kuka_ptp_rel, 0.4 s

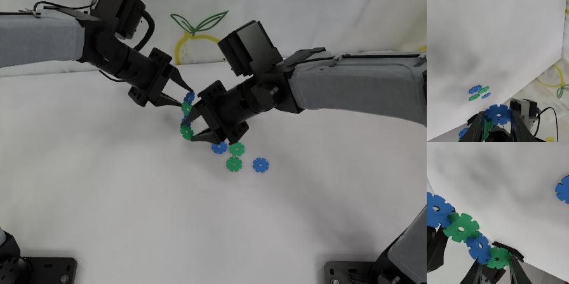R joints 39 101 59 -15 -36 88, 253 20 89, -3 73 -69, -63 -55 -55, 31. L joints -25 109 71 -29 39 -77, 331 40 86, 1 -70 -71, 70 -51 51, 31. Camera -68 -29 640, 47 1 -88, 1 -100 -1

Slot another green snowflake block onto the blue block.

R: PTP_REL {A1 -0.34, A2 0.35, A3 0.14, A4 0.08, A5 -0.42, A6 0.01}
R: GRIP(46.4)
L: GRIP(20.5)
